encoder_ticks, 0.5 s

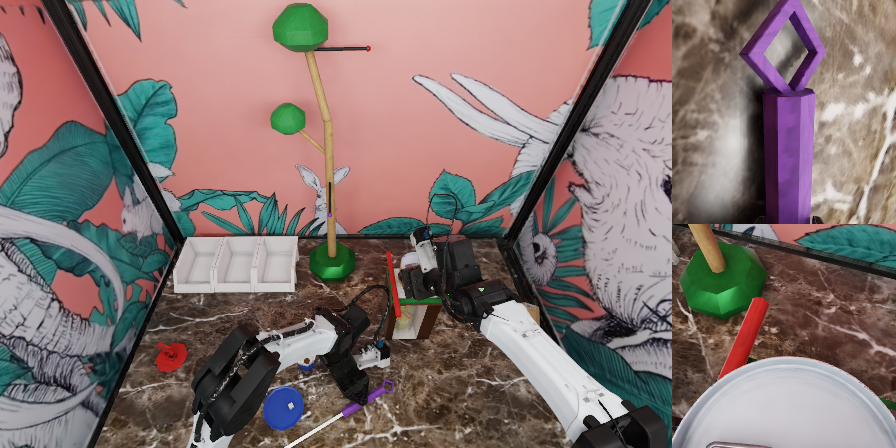R joints 18 88 77 -30 0 -1, 426 -164 237, 71 24 -66, 31 -95 0, 74. L joints -43 124 85 -53 33 16, 217 -32 20, -40 -38 -83, -74 -40 54, 18. Camera -48 15 882, 70 1 -71, 0 -100 -1
2255,3048,2927,1708,2049,2042,74,1555,3455,3012,1448,2429,2232,18

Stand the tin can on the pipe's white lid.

2254,3047,2927,1696,2044,2040,33,1556,3466,3022,1433,2450,2248,13
